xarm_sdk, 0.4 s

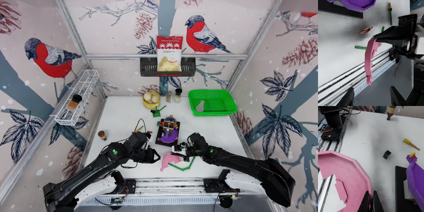R 157 -22 117, 10 85 -51, 99 -4 14, 6. L 103 90 201, 9 -66 -75, -21 -75 63, 50. Camera -127 74 901, 65 -1 -76, -1 -100 1
right.set_servo_cartesian([156.8, -21.8, 117.2, 165.1, -57.9, 100.5])
right.set_gripper_position(54)
left.set_servo_cartesian([102.9, 90.2, 200.8, 140.0, -11.7, -5.7])
left.set_gripper_position(462)

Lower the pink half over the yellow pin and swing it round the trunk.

right.set_servo_cartesian([156.8, 2.0, 145.0, 152.7, -61.2, 117.0])
right.set_gripper_position(0)
left.set_servo_cartesian([102.9, 90.2, 200.7, 140.0, -11.6, -5.7])
left.set_gripper_position(465)
